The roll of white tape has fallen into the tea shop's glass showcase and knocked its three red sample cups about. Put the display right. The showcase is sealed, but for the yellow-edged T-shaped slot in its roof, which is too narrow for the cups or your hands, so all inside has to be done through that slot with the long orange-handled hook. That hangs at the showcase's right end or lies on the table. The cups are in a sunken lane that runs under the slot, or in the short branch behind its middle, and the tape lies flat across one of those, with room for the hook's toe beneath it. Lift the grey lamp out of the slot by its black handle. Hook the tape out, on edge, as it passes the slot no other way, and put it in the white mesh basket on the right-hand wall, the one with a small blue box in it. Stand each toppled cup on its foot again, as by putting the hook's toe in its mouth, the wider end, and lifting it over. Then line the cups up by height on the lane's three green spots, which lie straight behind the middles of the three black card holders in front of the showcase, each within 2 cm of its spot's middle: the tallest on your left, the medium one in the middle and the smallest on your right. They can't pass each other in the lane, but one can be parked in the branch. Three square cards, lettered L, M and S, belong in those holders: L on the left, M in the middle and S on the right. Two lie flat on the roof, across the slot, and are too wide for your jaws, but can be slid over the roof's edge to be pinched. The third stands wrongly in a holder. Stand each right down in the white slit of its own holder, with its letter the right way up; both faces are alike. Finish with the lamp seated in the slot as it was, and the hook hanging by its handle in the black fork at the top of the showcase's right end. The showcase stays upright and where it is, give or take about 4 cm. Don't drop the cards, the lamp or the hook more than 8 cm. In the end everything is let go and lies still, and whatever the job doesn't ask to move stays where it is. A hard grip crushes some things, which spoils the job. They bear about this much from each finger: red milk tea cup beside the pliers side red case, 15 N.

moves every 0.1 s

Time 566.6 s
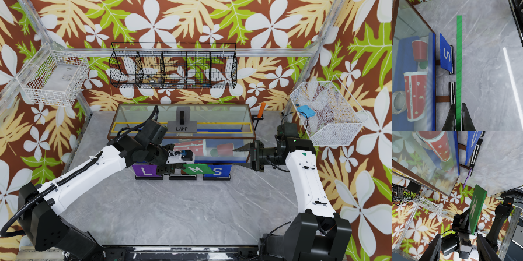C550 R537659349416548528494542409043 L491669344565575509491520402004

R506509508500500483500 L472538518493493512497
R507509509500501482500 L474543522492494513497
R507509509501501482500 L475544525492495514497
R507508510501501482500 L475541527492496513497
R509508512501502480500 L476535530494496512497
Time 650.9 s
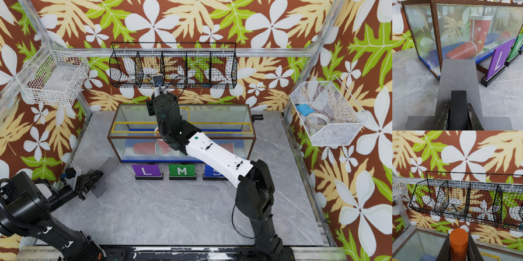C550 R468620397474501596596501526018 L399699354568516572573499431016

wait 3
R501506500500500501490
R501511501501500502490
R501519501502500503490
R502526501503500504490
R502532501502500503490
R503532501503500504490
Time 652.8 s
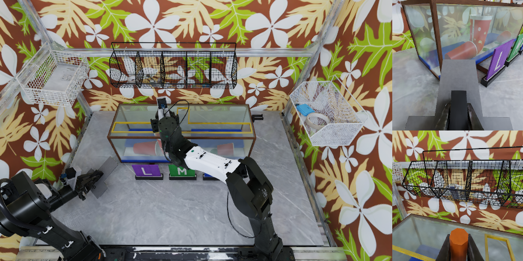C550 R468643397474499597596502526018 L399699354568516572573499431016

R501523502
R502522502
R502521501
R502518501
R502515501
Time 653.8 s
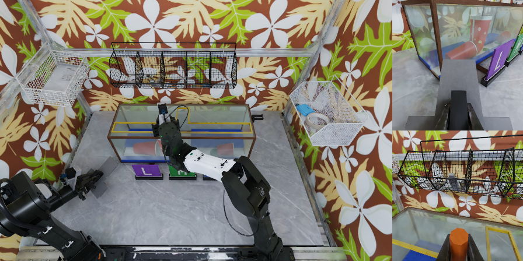C550 R468650398474501597597501526018 L399699354568516572573499431016

hold
hold
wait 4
R504500500499500497490
R507499499500500495490
R515499498500499495490
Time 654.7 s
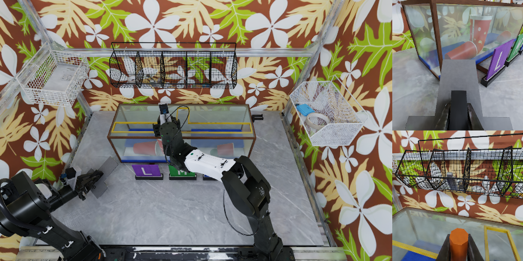C550 R469651398475501597597501525017 L399699354568516572573499431016

R522496497501499495490
R532494496500499495490
R538494497500499494490
R543495497500499494490
R545495497500499494490
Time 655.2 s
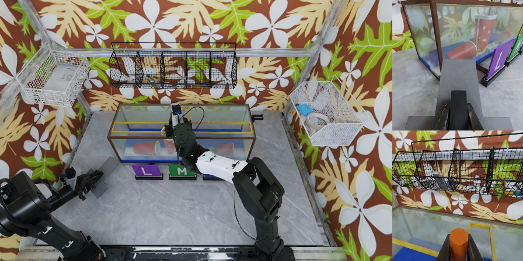C550 R481651397474500597597502526017 L399699354568516572573499431016

R545495496500499493490
R543495496500499493490
R542496495501499493490
R542496495501499494490
R542496494501498494490
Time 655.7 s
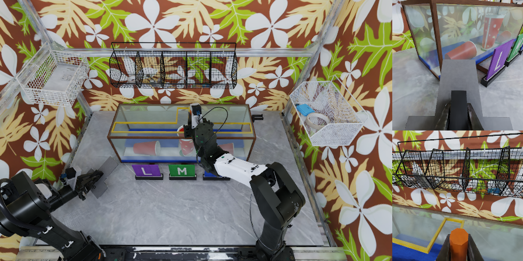C550 R499651397475501597597501525017 L399699354568516572573499431016

R542496495500498494490
R541497495500499494490
R539496495500499494490
R531497494500499495490
R524497495500499495490
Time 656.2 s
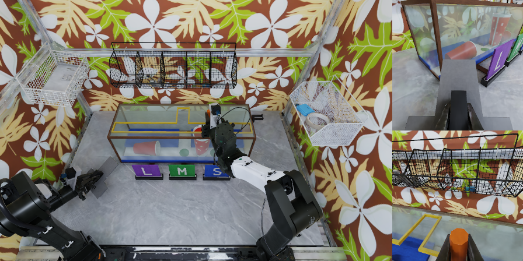C550 R515651397476502597597501524017 L399699354568516572573499431016

R515497495500498495490
R509496495500498496490
R501494496499499496490
R494491497499499496490
R487486497498498496490
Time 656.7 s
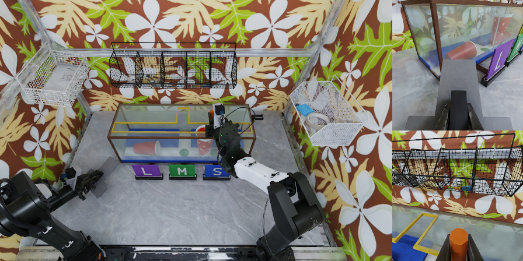C550 R517651397475502597597501525017 L399699354568516572573499431016

R482480498498497496490
R484473498498496496490
R489468497499495497490
R494460496499494498490
R496451494499493499490
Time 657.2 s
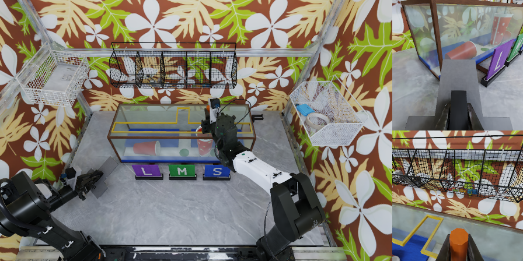C550 R513645398472508596596499528017 L399699354568516572573499431016

R496437492501491500490
R499430492501491500490
R500430491502491500490
R499435490501490500490
R498444489501491500490
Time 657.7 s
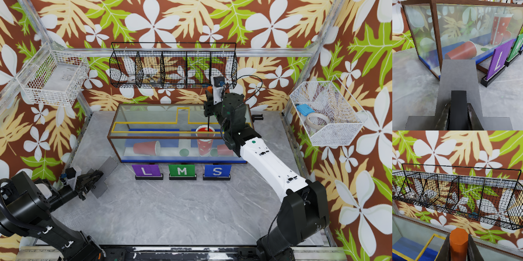C550 R514622399466504594594500534017 L399699354568516572573499431016

R498450489500492500490
R494457490501493499490
R490463492501493499490
R482474495501494499490
R475485497500494499490
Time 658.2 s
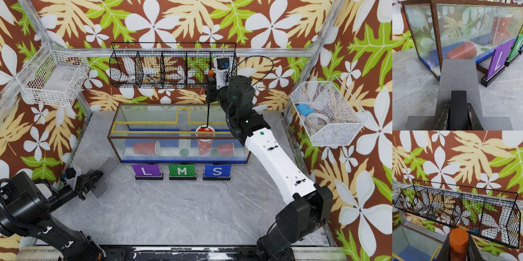C550 R513606398462500592592500538017 L399699354568516572573499431016

R466494498500494499490
R458495496500494500490
R455494495502494500490
R456493495503495501490
R465492496503496501490
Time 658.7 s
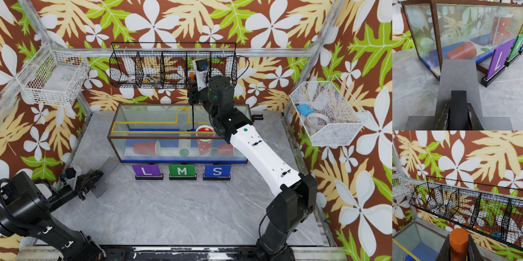C550 R496609398454503589589500546017 L399699354568516572573499431016

R465491496504496502490
R463490496505496503490
R464489495506496503490
R461491495506495503490
R461492495506495503490
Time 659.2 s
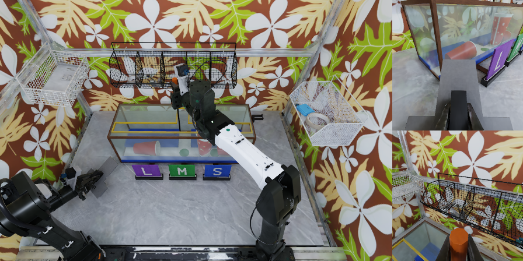C550 R481614398448502586586501552017 L399699354568516572573499431016

R464489495506496504490
R462490494506496504490
R460490493506496504490
R465489494506496504490
R463491493506495504490
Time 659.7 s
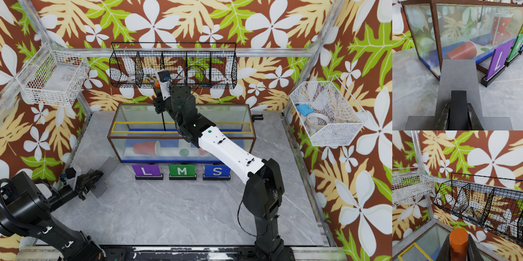C550 R465618398443500582582501557017 L399699354568516572573499431016

R462493494506495504490
R466490494506496505490
R463493492506496505490
R461494492505496505490
R466491492506496504490
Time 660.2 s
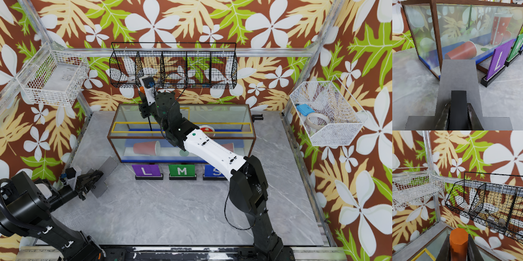C550 R451623397439496579579502561017 L399699354568516572573499431016

R464494492505496504490
R463496492505496504490
R468493493505497504490
R465497492505497504490
R463500491505496503490
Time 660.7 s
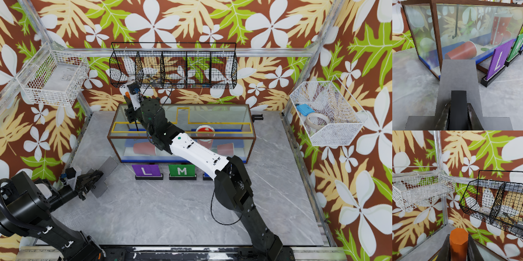C550 R437627396436493576576502564017 L399699354568516572573499431016

R473494493505497503490
R475501493504497502490
R477505494504497502490
R479511497503497501490
R480518497502497500490
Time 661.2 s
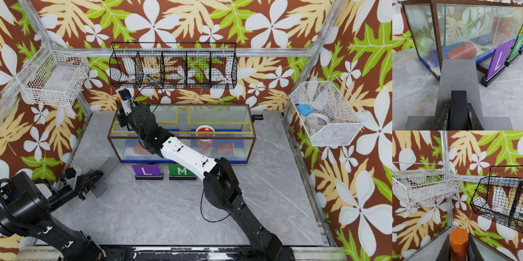C550 R428634396434491574575502567017 L399699354568516572573499431016

R485514496501497499490
R488508496502497499490
R490503496502497500490
R491501496502497500490
R491499496502498500490
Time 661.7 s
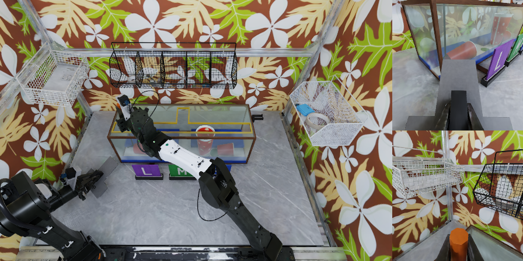C550 R426643398433495574574502567017 L399699354568516572573499431016

R492499496502497500490
R492498496502497501490
R493498495502497500490
R492499496502497500490
R492501496502497500490
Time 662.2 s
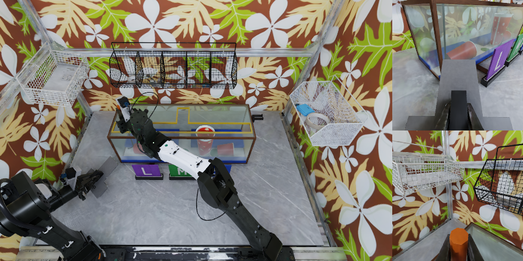C550 R425645398433496574574502567017 L399699354568516572573499431016

R492502496502497500490
R493498496502497501490
R493494495503497501490
R494493495503497501490
R494492494503497501490
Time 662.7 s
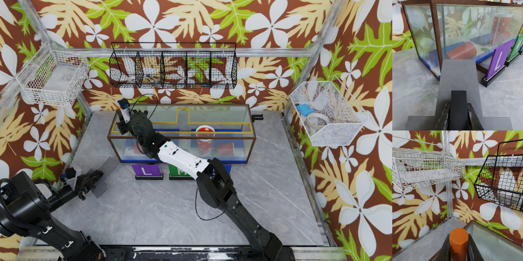C550 R424647399433497574574501567017 L399699354568516572573499431016

R494492494503497501490
R494492494502497501490
R495493495502498501490
R496495496
R497496496
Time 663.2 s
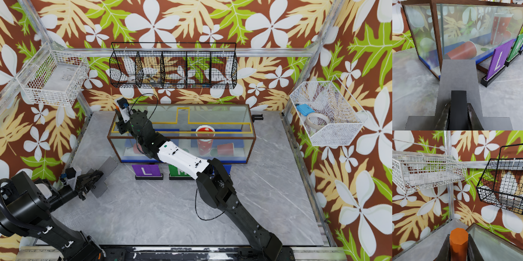C550 R423646398432495573573501568017 L399699354568516572573499431016

R497498497
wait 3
R501501501
R501501501
R501501501
R501501501
R501501501
hold
hold
R504501501498501499490
R506501501497502498490
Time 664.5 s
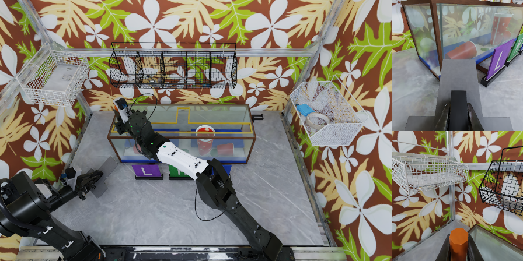C550 R423645397432494573573501569017 L399699354568516572573499431016

R513500501496503498490
R520498501496504498490
R529494501497505499490
R536478500499506502490
R542469501501507503490
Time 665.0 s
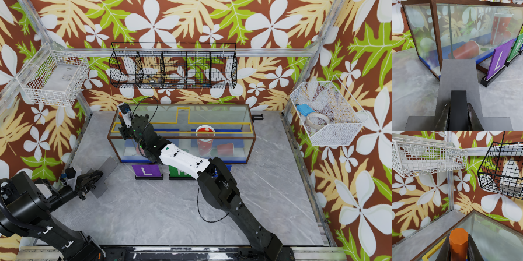C550 R427653396432503574574500568017 L399699354568516572573499431016

R544469504501508504490
R542472504502509504490
R539475503502509504490
R531477502501509503490
R526478502501509502490
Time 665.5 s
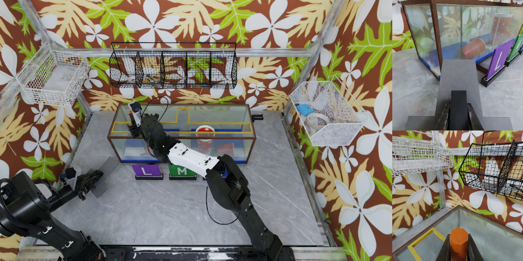C550 R437652397438505579579501562017 L399699354568516572573499431016

R516475502501510501490
R509474500500510500490
R506464500500510500490
R504456500500509501490
R505459500500508500490
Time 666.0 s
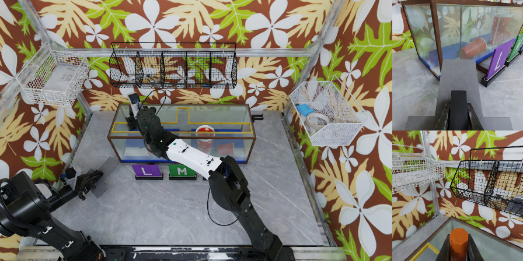C550 R439638398446501584584502554017 L399699354568516572573499431016

R506470501499508499490
R511483503498508498490
R514489503497507497490
R521492502498507498490
R528486500499507499490
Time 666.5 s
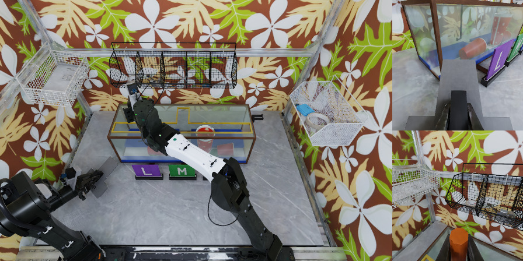C550 R441630398452501588588502548017 L399699354568516572573499431016

R541483499500508501490
R552476496501509503490
R549467497503508505490
R552462497505509506490
R552467496505508506490
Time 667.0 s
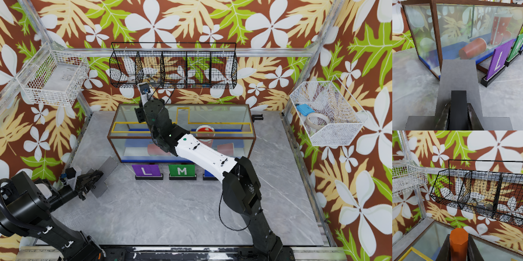C550 R454630398458503591591500542017 L399699354568516572573499431016

R549479495503508504490
R552481496503508504490
R554481496503509504490
R543481495503507504490
R540479495503507504490
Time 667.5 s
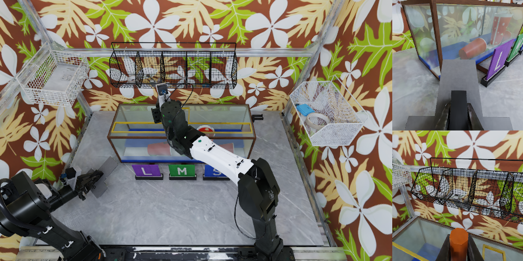C550 R469631398466504594594500534017 L399699354568516572573499431016

R538480495503506504490
R539486494503506503490
R540487495503507504490
R534493495504507504490
R527499494504507504490
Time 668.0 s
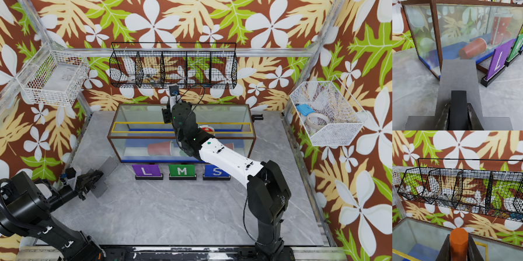C550 R479632398472503596596500528017 L399699354568516572573499431016

R520506495503506504490
R516506496503505503490
R513502496503505504490
R512497496503504504490
R511497496503504503490
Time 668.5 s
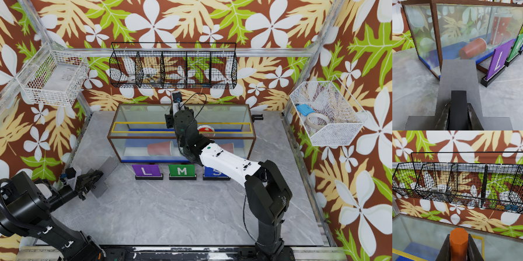C550 R482638398475503597597500525017 L399699354568516572573499431016

R510500496502504502490
R509502496501503502490
R509503497501503502490
R508505497501503501490
R508506498500503501490
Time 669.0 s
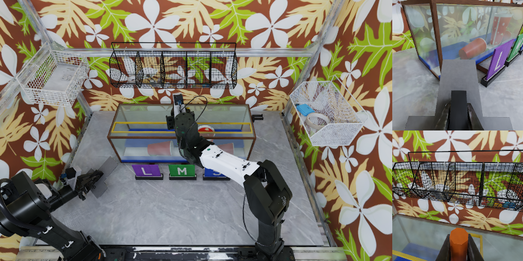C550 R483640398477502597597501523017 L399699354568516572573499431016

R507504498
R506503498
R506503498
R506503498
R505502498
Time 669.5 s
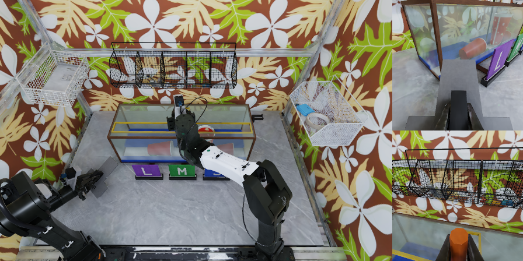C550 R484642398478502598598500522017 L399699354568516572573499431016

R504498498
R503495498
R502494498
R502494498
R501494498
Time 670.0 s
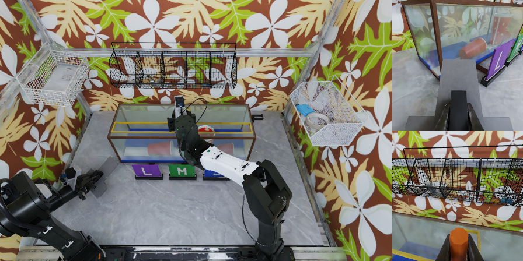C550 R484642397479503598598501521017 L399699354568516572573499431016

R501494498
R501494499
R501496499
hold
hold
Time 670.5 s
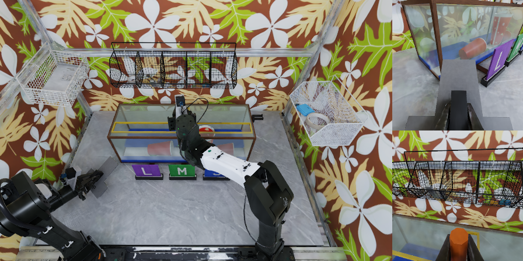C550 R485641397479502598598502521017 L399699354568516572573499431016

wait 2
R493501501
R487502501
R481502501
R476502502500499499490
R475507505
R475514506498500497490
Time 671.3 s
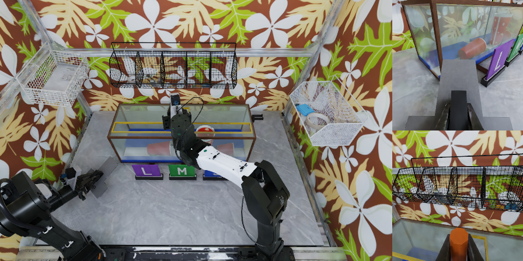C550 R479638396479499598598503522017 L399699354568516572573499431016

R475516506497501496490
R474515505497500496490
R478510505497500496490
R482507505497500496490
R485502505497500496490
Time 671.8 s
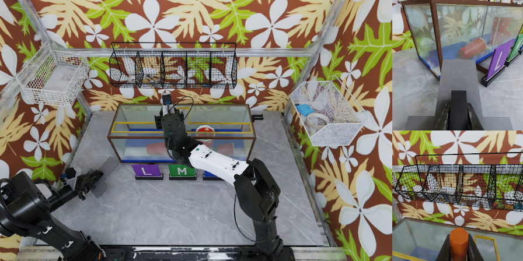C550 R473638396478500598598502522017 L399699354568516572573499431016

R486499504497500496490
R482497504497501496490
R478497504497501496490
R473499504497501496490
R470502504497500496490
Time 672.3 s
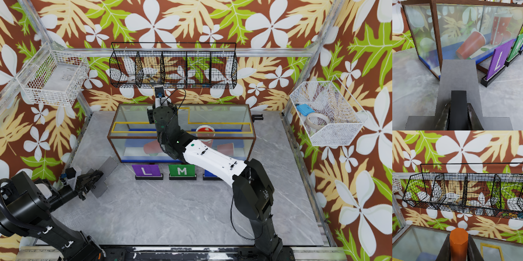C550 R467629397479500598598503521017 L399699354568516572573499431016

R468505504497500495490
R467508504497500495490
R466510504497500495490
R466512503497499495490
R465515503498499495490
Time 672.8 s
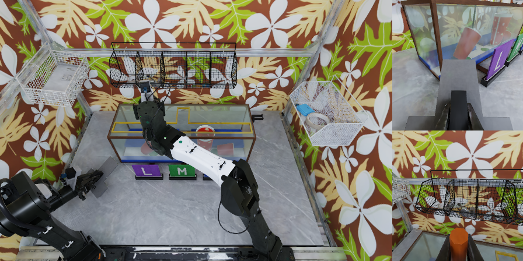C550 R456624397478498598597504522017 L399699354568516572573499431016

R466517502498498495490
R474520502498499495490
R476522502498499495490
R478521502498499496490
R477519503499499496490
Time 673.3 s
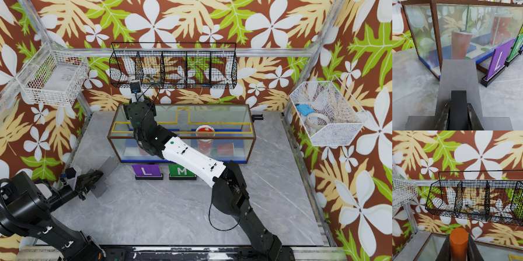C550 R449624396476497597597506524017 L399699354568516572573499431016

R480521502499499496490
R482523502499499495490
R483524502499498495490
R483522502499498496490
R484520501500498497490
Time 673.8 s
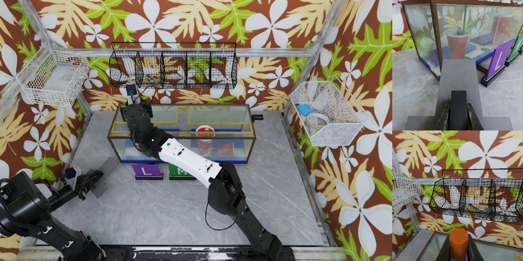C550 R446626396475497597597505525017 L399699354568516572573499431016

R484519500500498498490
R483520499500497498490
R484521500500497497490
R486523502499498496490
R487525503499498495490
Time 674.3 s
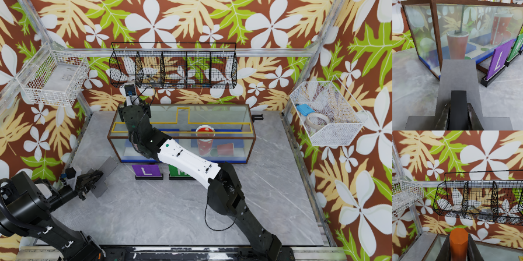C550 R444624395474494596596507526017 L399699354568516572573499431016

R487526503498498495490
R487527503498498495490
R487526503498498495490
R488524503498499495490
R491519502499499496490
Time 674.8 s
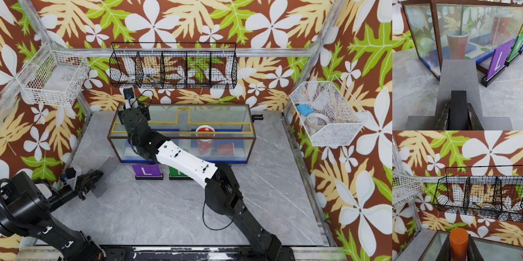C550 R442630396474497596596504526017 L399699354568516572573499431016

R495508500
R500498499
R502492499
R502493500
R502493499
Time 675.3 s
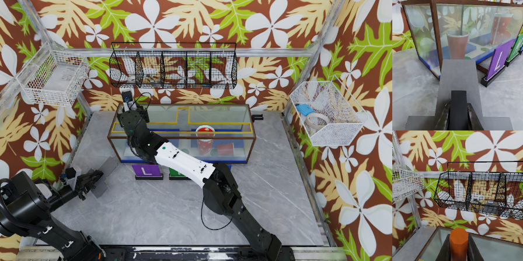C550 R441633396473497596596502527017 L399699354568516572573499431016

R502494499
R502494500
R502495500
R502495500
R502495500
R502495500
R501502501
R501509502
R500519504499501501490
R500528506
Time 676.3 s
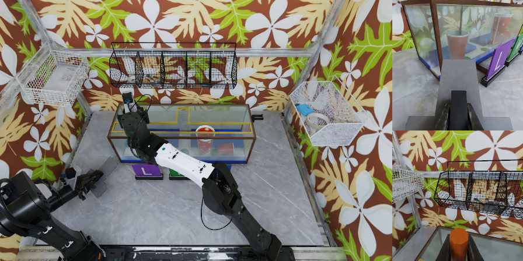C550 R441635396473497596596503527017 L399699354568516572573499431016

R500530506498501500490
R500531507498502499490
R499530506498502499490
R499529507
R499529506497501499490
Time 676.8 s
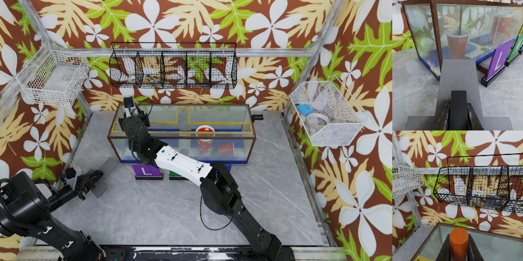C550 R440639396473496596596503527017 L399699354568516572573499431016

R498532507496501498490
R497532506496501497490
R498532507496502497490
R498534507496502497490
R498534507496502497490
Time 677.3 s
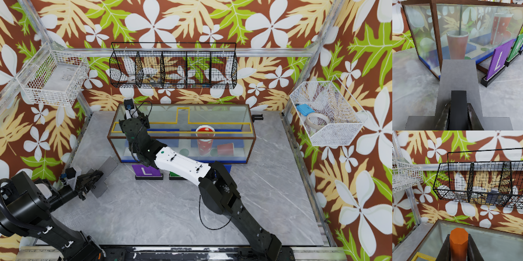C550 R440642396473498596596503527017 L399699354568516572573499431016

R498534507496502497490
R499531506497502497490
R499528506497502498490
R500526505497502498490
R500524505497502498490
